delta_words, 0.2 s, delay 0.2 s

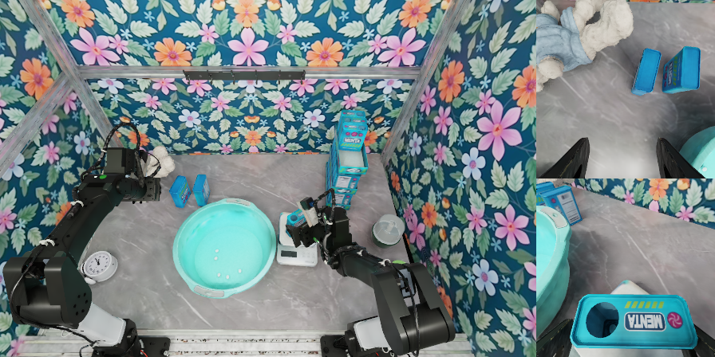R 103 798 467, -52 48 71, 81 1 59, 92. L -371 710 524, -1 82 57, 100 0 1, 60. Camera 905, 0 78 63, 100 0 0

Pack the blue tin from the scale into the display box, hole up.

R down 1 away 10 tipaway 2 cw 1 close 20 L right 0 close 1
